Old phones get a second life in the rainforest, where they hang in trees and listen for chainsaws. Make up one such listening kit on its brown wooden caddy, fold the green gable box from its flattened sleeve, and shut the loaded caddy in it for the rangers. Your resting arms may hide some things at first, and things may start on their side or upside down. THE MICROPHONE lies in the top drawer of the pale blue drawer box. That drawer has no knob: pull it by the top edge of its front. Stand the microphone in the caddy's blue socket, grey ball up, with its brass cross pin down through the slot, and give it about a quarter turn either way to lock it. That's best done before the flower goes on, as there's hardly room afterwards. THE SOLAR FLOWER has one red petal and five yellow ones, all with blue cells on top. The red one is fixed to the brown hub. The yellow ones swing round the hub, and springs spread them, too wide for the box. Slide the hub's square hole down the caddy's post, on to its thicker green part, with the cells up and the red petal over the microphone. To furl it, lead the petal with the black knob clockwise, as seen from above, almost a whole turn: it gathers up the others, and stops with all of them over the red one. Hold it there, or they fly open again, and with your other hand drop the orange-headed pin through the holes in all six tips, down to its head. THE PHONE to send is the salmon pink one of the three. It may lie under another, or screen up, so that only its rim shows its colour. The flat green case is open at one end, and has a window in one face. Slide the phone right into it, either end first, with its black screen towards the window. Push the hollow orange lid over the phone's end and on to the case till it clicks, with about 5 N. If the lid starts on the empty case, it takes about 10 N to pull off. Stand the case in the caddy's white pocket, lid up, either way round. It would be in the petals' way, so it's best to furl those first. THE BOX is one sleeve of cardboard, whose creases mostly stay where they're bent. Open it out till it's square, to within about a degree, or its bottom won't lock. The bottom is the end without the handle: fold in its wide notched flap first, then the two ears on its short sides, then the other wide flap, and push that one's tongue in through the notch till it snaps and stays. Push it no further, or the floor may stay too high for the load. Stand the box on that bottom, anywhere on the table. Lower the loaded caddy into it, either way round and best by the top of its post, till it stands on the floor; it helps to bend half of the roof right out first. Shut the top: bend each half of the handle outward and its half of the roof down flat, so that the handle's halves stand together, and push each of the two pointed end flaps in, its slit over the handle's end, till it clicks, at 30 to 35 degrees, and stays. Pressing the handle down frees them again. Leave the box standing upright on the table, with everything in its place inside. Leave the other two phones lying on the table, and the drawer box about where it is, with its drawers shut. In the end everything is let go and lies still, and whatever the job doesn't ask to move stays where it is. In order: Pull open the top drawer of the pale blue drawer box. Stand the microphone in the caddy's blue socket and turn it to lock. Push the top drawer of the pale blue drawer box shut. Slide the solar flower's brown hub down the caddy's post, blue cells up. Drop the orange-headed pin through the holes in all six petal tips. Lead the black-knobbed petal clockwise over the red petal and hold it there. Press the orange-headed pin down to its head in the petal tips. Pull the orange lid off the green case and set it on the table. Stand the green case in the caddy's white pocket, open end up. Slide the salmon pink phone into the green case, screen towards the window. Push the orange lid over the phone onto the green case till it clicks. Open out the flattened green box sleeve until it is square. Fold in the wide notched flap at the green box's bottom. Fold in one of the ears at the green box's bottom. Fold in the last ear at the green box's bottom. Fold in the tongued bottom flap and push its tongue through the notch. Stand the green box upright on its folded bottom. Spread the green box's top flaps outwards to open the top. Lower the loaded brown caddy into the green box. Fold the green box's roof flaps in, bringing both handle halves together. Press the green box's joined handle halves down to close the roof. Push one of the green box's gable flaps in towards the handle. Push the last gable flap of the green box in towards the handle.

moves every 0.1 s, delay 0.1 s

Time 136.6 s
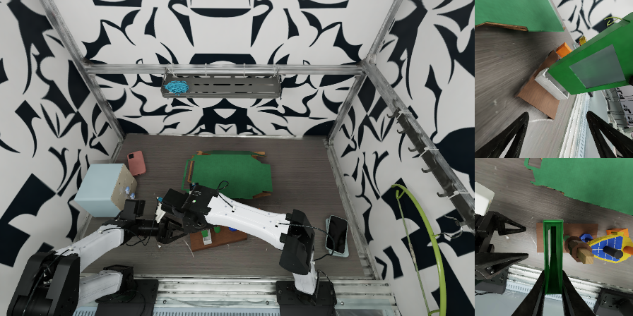C551 R471684325494596528597500523020 L451706327588545512544428447089

R502502500 L498511487485500503500
L498509488486501503500
L498509488487501503500
L499508489488501502500
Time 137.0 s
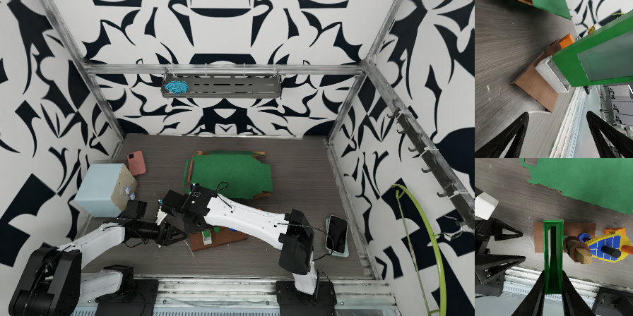C551 R472684325496596528597498523020 L451708324587549506546423456089

L499507490491500501500
L499505493493500501500
L499503495495500501500
L499503495495500501500
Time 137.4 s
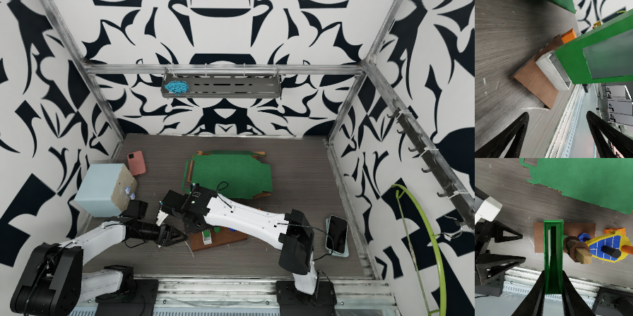C551 R472684325496596528597498523020 L451709322586550503547422460089

L500502496496500500500
L500502497497500500500
L500501498
hold
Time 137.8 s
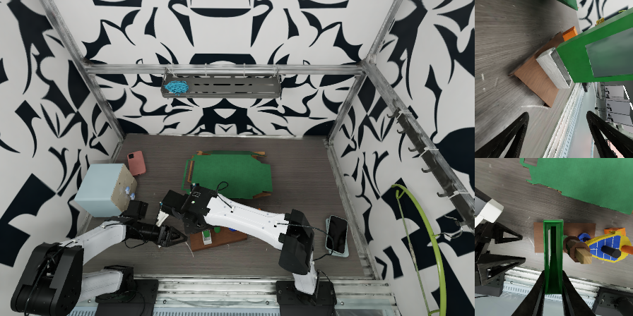C551 R472684325496596528597498523020 L451710321586551502548421462089

hold
hold
hold
R500504497500501502490
R501507495500502503490
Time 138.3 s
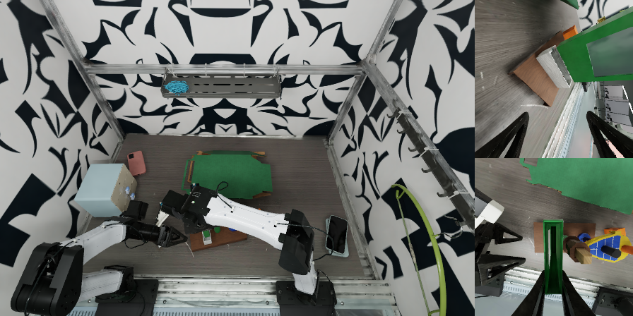C551 R472685325496596528597497523020 L451710321586551501548421462089

R501506495500502504490
R498497497501501506490
R497496498500501505490
R497496498500501504490
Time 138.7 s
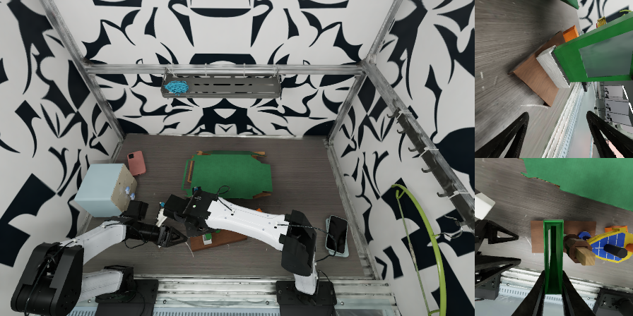C551 R474687324497596529597497522020 L451710321586551501548421462089

R497496498500501504490
R497497498500501504490
R497499499500501503490
R497500499
